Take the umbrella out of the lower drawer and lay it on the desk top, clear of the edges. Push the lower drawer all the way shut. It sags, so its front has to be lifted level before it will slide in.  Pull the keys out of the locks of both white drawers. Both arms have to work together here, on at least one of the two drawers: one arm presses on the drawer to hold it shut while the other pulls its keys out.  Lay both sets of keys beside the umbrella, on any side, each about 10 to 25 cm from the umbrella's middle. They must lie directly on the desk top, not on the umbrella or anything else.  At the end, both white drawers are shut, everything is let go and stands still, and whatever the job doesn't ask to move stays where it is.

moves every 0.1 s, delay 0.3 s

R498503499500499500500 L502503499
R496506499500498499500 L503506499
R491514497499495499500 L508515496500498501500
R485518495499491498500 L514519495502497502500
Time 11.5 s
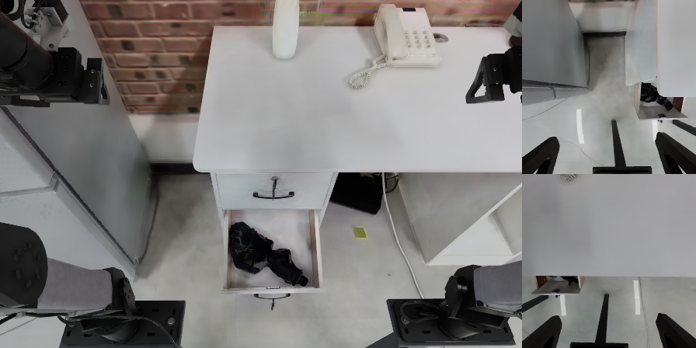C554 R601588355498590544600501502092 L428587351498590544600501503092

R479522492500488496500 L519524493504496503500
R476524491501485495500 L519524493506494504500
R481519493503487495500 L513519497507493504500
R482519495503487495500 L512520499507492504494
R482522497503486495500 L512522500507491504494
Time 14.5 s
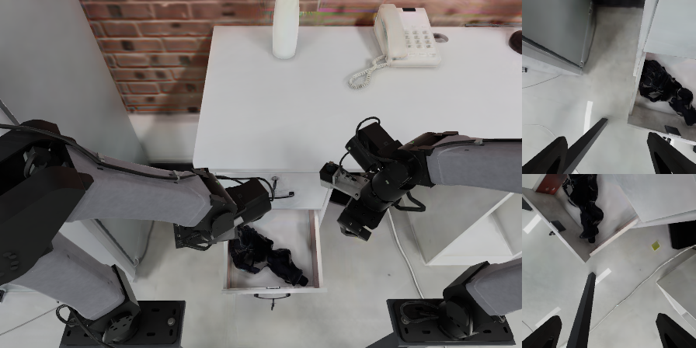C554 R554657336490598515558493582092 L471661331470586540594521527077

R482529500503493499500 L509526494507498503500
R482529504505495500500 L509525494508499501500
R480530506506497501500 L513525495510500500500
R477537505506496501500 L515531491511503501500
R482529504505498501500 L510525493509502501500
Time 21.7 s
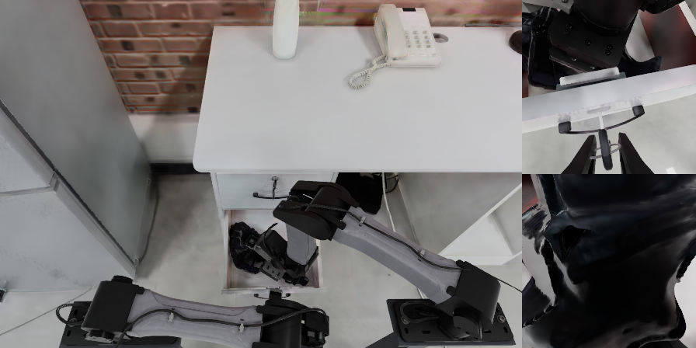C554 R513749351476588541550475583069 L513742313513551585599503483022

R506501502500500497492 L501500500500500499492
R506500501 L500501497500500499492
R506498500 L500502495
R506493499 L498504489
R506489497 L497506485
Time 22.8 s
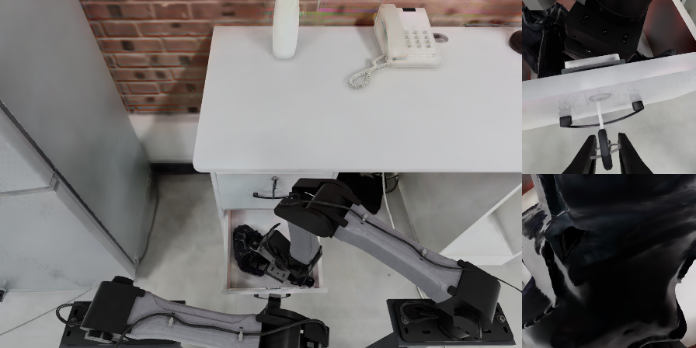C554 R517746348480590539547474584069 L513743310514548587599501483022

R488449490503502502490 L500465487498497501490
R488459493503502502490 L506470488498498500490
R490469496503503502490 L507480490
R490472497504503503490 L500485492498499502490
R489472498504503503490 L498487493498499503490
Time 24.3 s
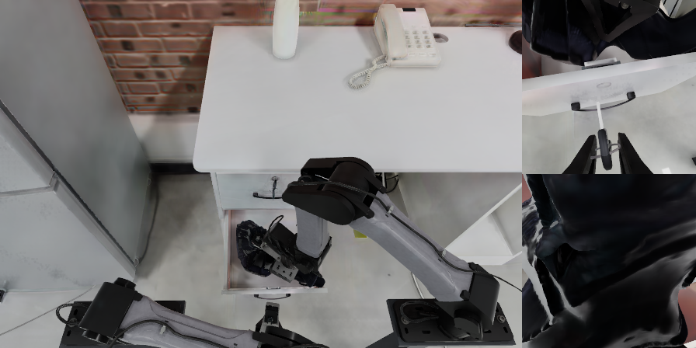C554 R521727341484592537546474585069 L511735303514550585599499484022

R482483505504502507490 L494501501501500503490
R489489507503502505490 L496501501
R495495506503501503490 L498501501
R498498504
R499499503
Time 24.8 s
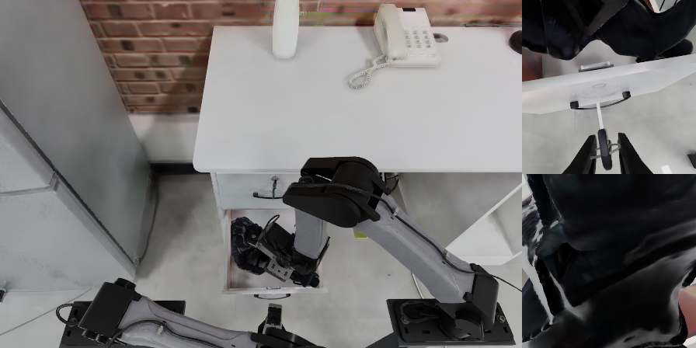C554 R515721341480590539549474583069 L512733301513551585599501484022

R499499503
hold
hold
hold
hold
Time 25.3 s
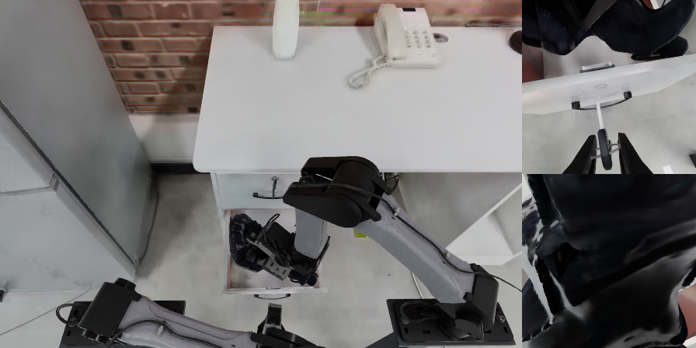C554 R515720342479589541550473583069 L512733301513551585599501484022

hold
R503496498498498499490 L499497500499500500490
R505491497497497499490 L498492500
R510476494494493499490 L497478499497500501490
R513462493492490500490 L499465496494499500490
R519447490487486500490 L506446492491499499490
R522440485484482500490 L510436488488499498490
R526439479481479499490 L505430488487499500490
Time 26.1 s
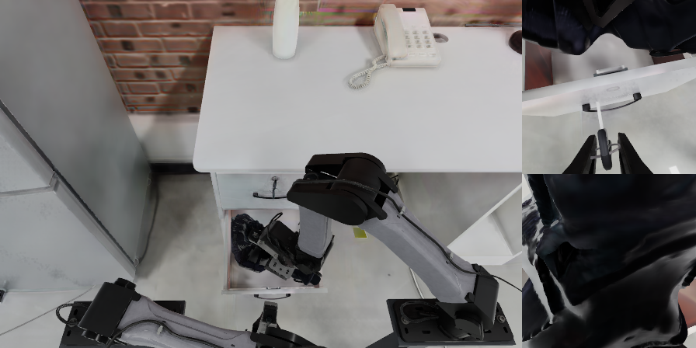C554 R518714341478589539547474584069 L506729303510551585599506485022

R529442472479477498490 L498430490487499503490
R533446466477476497490 L491431492488500506490
R536448461477477497490 L488432493488500508490
R538448461479481499490 L485431493488500509490
R539447461481485501490 L483431494488499510490
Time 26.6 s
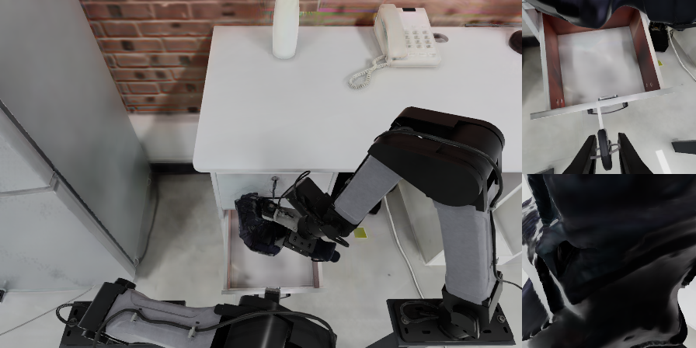C554 R526684344470591528533482593069 L509700299512562577599499486022

R538446464485489505490 L481432498488499511490
R537444467487493508490 L477433502489499512490
R534444470489496510490 L474439514490499514490
R530444474489497511490 L474443524491499515490
R523440491491501511490 L480449537492499515490
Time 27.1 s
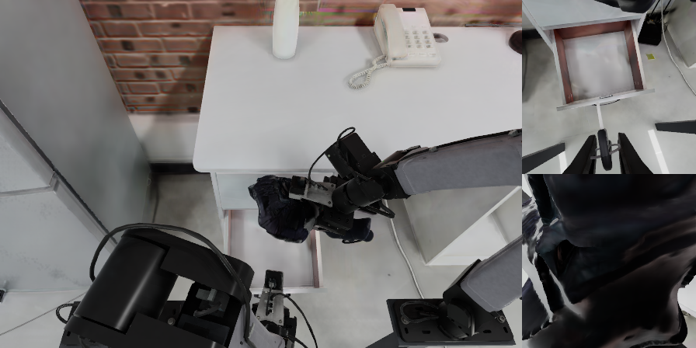C554 R538660342465591521524487596069 L509674295512572568599498485022

R517433508493504511490 L487452544492500513490
R509430528494508507490 L494454551492502512490
R508428545496513504490 L497455555492503511490
R507432555495517501490 L500455556492505509490
R510441560493520497490 L501455556492506508490
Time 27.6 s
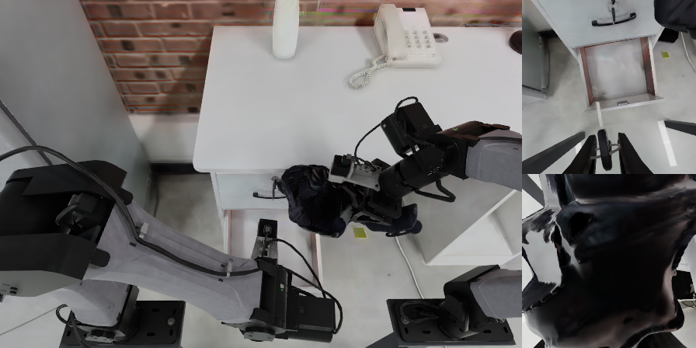C554 R554639339461591515527496596069 L502651311497579561599509492022

R511462542489517496490 L502459549493506506490
R510481524485514495490 L503463542494506505490
R510492514483512495490 L503468536494506505490
R507497507485509497490 L503479526494505504490
R506500512488509498490 L503482528494504504490
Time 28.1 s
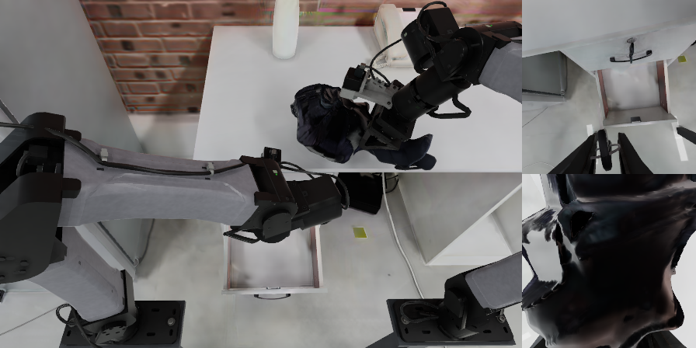C554 R557615365469591527545489588069 L501635333489582556598518493022

R506504515489509498490 L503482530494503503490
R505507524490509497490 L504476538495502502490
R504507519491507498490 L504480530496502501490
R504510520492508498490 L505484531495503499490
R505512522492508497490 L507488534493504499490
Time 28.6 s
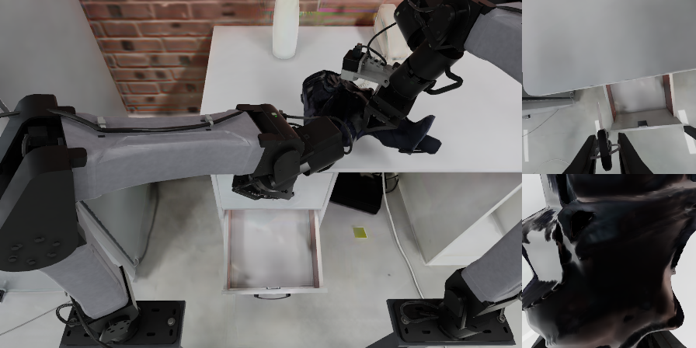C554 R560614374479595524553491584069 L501627346484584552597524491022

R505514529493509497490 L509488541493503497490
R505517530493509497490 L512493545492503494490
R506518528493509497490 L515499544490505491490
R506517525493509497490 L517503543489505490490
R505516521493508497490 L519508543489506488490
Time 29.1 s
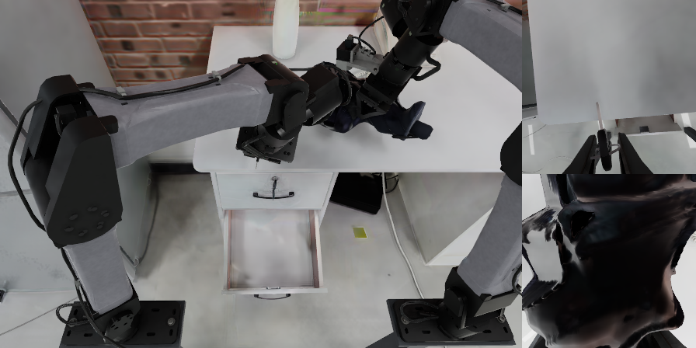C554 R561617385486596524559488580069 L502622358483586547596525489022

R505518515493507498490 L521512541489506486490
R504517509492505499490 L520512535491506486490
R503519505492504500490 L519514533492506487490
R502520504493503501490 L519514532493506487490
R502520502493503502490 L517514529496505489490
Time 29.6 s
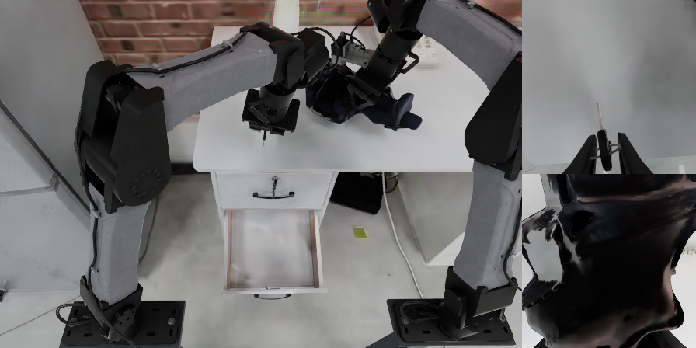C554 R563623397493597525564485576069 L506627375492594534598514485022

R501521503494503502490 L513514525498504491490
R500521504494502502490 L510511520500503492490
R500522504494502502490 L511506519501502492490
R500521502494502502490 L511502520503502492490
R501520502494502502490 L511501521504501492490
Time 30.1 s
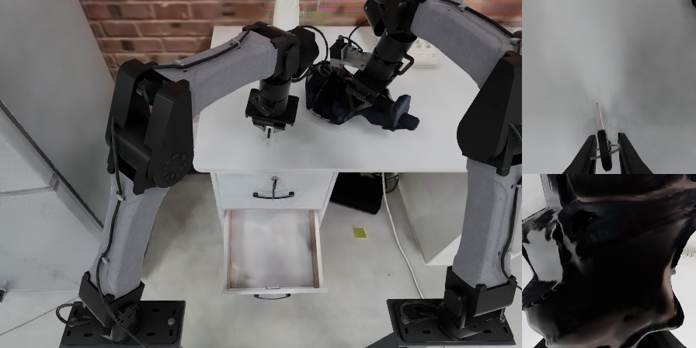C554 R563625399494597524564485575069 L508634381497597526598508481022

R501520501494502502524 L511498521505501492525
R501520500493502502524 L511496520505501492525
R500520498493502502516 L511496519505501492516
R500519495492502501500 L511496519504501492500
R499512494494501501500 L511496519504501492500
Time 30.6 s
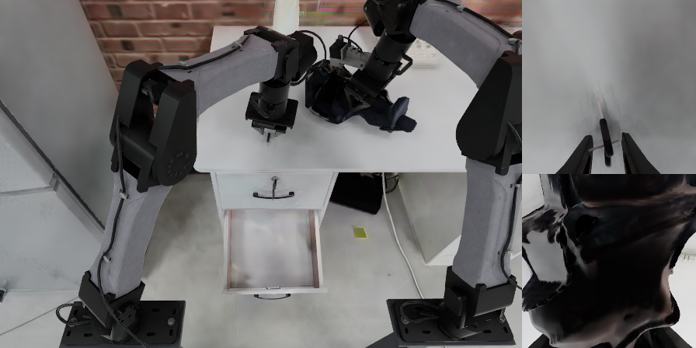C554 R563626401494596526565484575091 L508636382497597525598508480045

R498504494496500502500 L509497517504500493500
R499491492 L507492509504502495500
R499483491500500502500 L506486501504504498500
R500468489503500503500 L505476493504506500500
R501455486505500503500 L503466487506508502500
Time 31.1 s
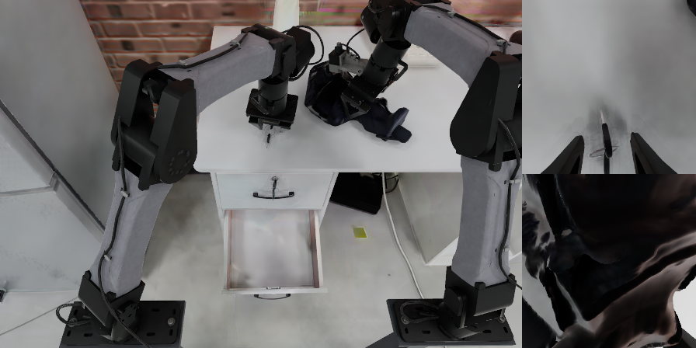C554 R564631401495597522566487574091 L510636386502596527598503480045

R502447486506499503500 L501460486506507502500
R502442487508499504500 L500456484507507502500
R501454488507499503500 L499460486506505502500
R501469488504499502500 L497467488505503502500
R500480490 L495474490504502502500
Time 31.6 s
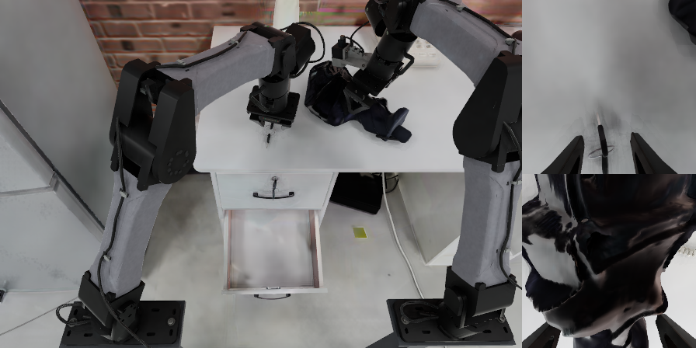C554 R564622400493597524567486573091 L511633386504596529596504474045

R499484492 L494478490503501502500
R499483493502499502500 L494478490503501502500
R499483493503499502500 L494478490503500502500
R499483494503499501500 L495480492503500502500
R499485496503499501500 L497487494
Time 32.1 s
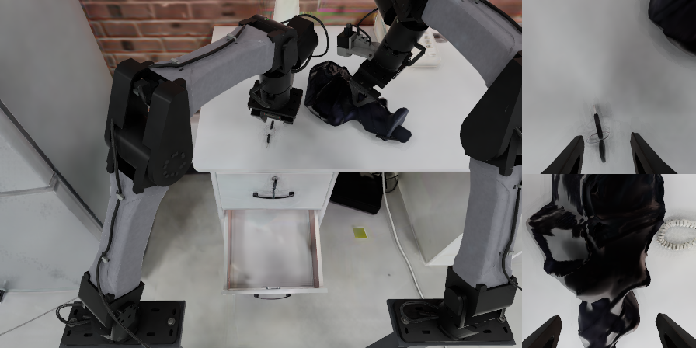C554 R565619398493597525567486573091 L511629384505595530596504471045

R499493497 L498497497
L499503500
R499503501 L500503501
R499503501 L501503501
R499503501 L501503501
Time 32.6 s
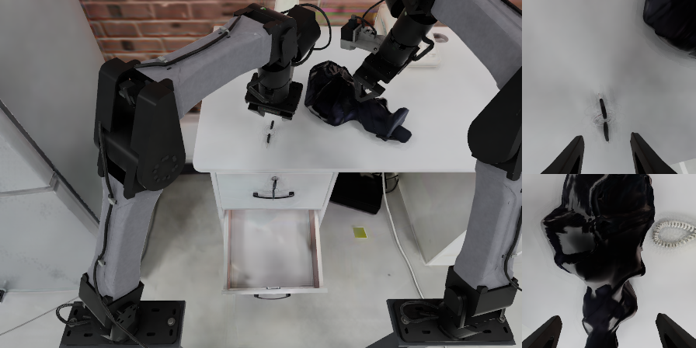C554 R565614396491596528567485573091 L510623382504594533595507471045

R499503501 L502503501
R500503501 L502503501
R500503501 L502503501
R499503501 L501503501
R500503501 L501503501
R500503501 L501503501
R499503497 L500503499
R498504493499501499500 L499503496500498499500
R497506481499502499500 L496505487501494497500
R496506470499504498500 L493506479501491496500
R494501460501506497492 L491501472503488493500
R491494460504507497492 L492491474506485490500
R493495464505508497494 L493488477508484489500
